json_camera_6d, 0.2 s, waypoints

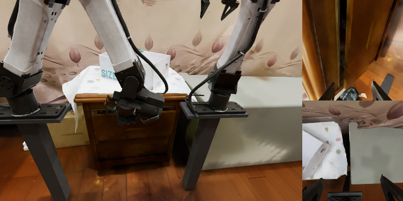R 264 -364 619, -11 54 83, 99 0 13, 92. L -102 52 564, -20 29 94, 18 95 -26, 55. Camera 523, 6 -87 -49
{"right": {"position": [0.264, -0.364, 0.619], "rotation": [-0.068, -0.840, 0.538, 0.992, 0.001, 0.127], "gripper": 0.092}, "left": {"position": [-0.102, 0.052, 0.564], "rotation": [0.964, -0.115, 0.239, 0.177, 0.950, -0.259], "gripper": 0.055}}

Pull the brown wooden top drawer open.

{"right": {"position": [0.264, -0.364, 0.619], "rotation": [-0.068, -0.841, 0.537, 0.992, 0.001, 0.127], "gripper": 0.092}, "left": {"position": [-0.090, 0.053, 0.578], "rotation": [0.975, -0.057, 0.213, 0.110, 0.962, -0.248], "gripper": 0.055}}
